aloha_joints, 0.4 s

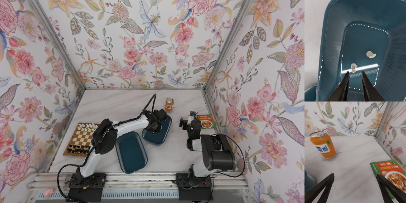R joints -2 89 16 53 4 -1, 369 -328 89, 94 -10 -34, -9 -99 4, 95. L joints -55 128 105 -53 -11 -43, 308 -80 55, 30 -8 -95, -20 -98 3, 28. Camera -120 -60 882, 63 -1 -77, 0 -100 1
[-0.959, 2.242, 1.835, -0.917, -0.191, -0.743, 0.30, -0.035, 1.545, 0.273, 0.919, 0.067, -0.010, 1.00]

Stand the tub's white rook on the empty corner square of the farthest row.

[-0.958, 2.277, 1.832, -0.922, -0.196, -0.749, 0.31, -0.035, 1.545, 0.273, 0.919, 0.067, -0.010, 1.00]
